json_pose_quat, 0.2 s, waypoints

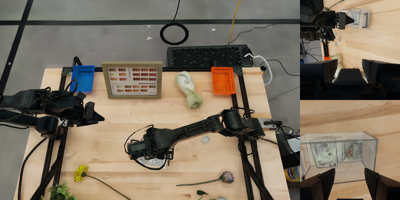R -104 10 91, 3 17 -98, 12 98 17, 46. L -12 203 255, -4 -75 -66, 2 66 -75, 45. Camera -275 -10 1047, 40 2 -91, 1 -100 -1
{"right": {"position": [-0.104, 0.010, 0.091], "rotation": [0.011, 0.062, 0.994, 0.086], "gripper": 0.046}, "left": {"position": [-0.012, 0.203, 0.255], "rotation": [0.012, -0.018, -0.910, 0.414], "gripper": 0.045}}

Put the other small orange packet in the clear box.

{"right": {"position": [-0.090, -0.016, 0.105], "rotation": [0.011, 0.058, 0.994, 0.092]}, "left": {"rotation": [0.010, -0.016, -0.910, 0.413]}}
